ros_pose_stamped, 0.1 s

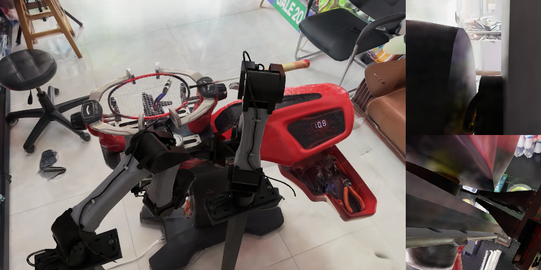R 213 -170 913, 49 74 -45, -86 36 -36, 28. L 276 -38 842, 99 11 -12, 12 -3 99, 8. Camera -367 23 1752, 59 -22 -77, -35 -94 0
right_pose: {position: {x: 0.2129, y: -0.1698, z: 0.9130}, orientation: {x: -0.548, y: 0.653, z: 0.147, w: 0.502}}
right_gripper: {position: 0.0278}
left_pose: {position: {x: 0.2763, y: -0.0382, z: 0.8422}, orientation: {x: 0.512, y: 0.546, z: 0.505, w: 0.430}}
left_gripper: {position: 0.0076}

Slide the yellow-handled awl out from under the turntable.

right_pose: {position: {x: 0.2130, y: -0.1698, z: 0.9131}, orientation: {x: -0.548, y: 0.653, z: 0.147, w: 0.502}}
right_gripper: {position: 0.0274}
left_pose: {position: {x: 0.2856, y: -0.0368, z: 0.8395}, orientation: {x: 0.499, y: 0.555, z: 0.504, w: 0.435}}
